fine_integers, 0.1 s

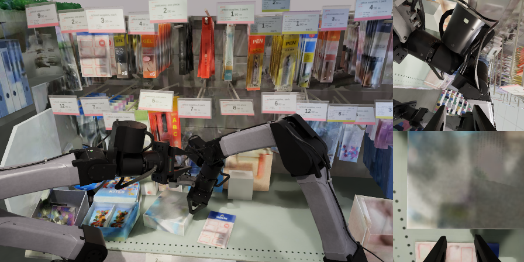R 272 77 66, 7 34 -94, 99 -15 2, 36. L 181 85 285, 64 -73 -24, 34 -1 94, 35. Camera -484 -8 642, 92 9 -38, 10 -99 0
27250,7688,6612,-21933,-18922,-4130,3582,18091,8456,28488,16131,8525,3250,3491

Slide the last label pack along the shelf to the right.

26845,6437,4616,-22559,-19033,-2916,3638,18269,8358,28108,16255,8597,3243,3564
